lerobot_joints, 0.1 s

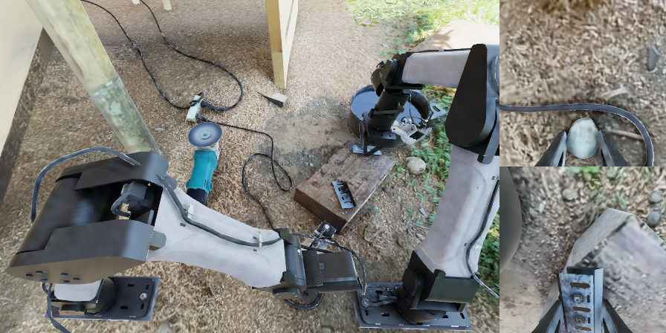R joints -2 121 93 -62 0 93, 396 -323 73, -2 1 -100, -100 10 2, 37. L joints -88 118 70 -25 -17 -45, 72 -105 18, 31 -25 -92, -65 -76 -2, 33. Camera -82 -4 600, 61 3 -79, 3 -100 -2
{"right_j1.pos": -2.3, "right_j2.pos": 121.0, "right_j3.pos": 92.6, "right_j4.pos": -61.9, "right_j5.pos": 0.2, "right_j6.pos": 92.8, "right_grip.pos": 40, "left_j1.pos": -87.5, "left_j2.pos": 118.5, "left_j3.pos": 70.0, "left_j4.pos": -25.3, "left_j5.pos": -17.0, "left_j6.pos": -44.7, "left_grip.pos": 36}

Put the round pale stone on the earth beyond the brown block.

{"right_j1.pos": -2.0, "right_j2.pos": 118.7, "right_j3.pos": 102.4, "right_j4.pos": -71.4, "right_j5.pos": 1.6, "right_j6.pos": 86.4, "right_grip.pos": 16, "left_j1.pos": -84.0, "left_j2.pos": 111.8, "left_j3.pos": 76.9, "left_j4.pos": -37.3, "left_j5.pos": -15.9, "left_j6.pos": -40.9, "left_grip.pos": 13}
